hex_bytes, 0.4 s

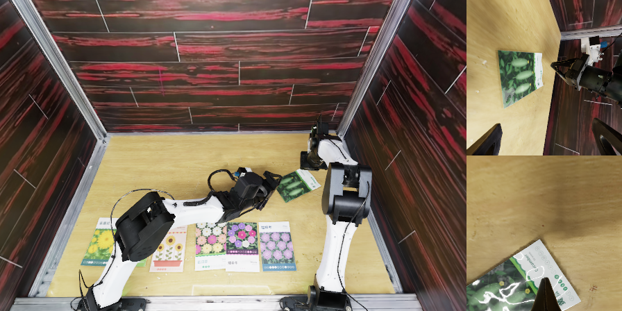R 303 827 612, 6 95 31, 99 -2 -13, 0. L 134 764 481, 69 43 58, 38 -90 22, 94. Camera 883, -1 77 63, 100 1 0

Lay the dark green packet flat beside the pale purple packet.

7F47FC81C800800800FF775B7AA8E479980577F000
